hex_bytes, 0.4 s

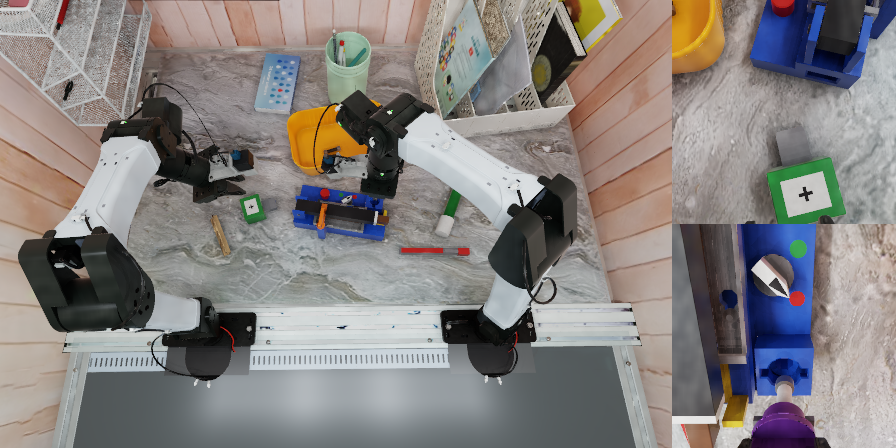R 79 689 300, -1 100 1, 17 -1 99, 27. L -209 681 302, 56 82 7, 8 3 -100, 27. Camera 808, -1 95 30, 100 1 0

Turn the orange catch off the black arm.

7F17F880F8027F07F6D0F802801801805802805B4D
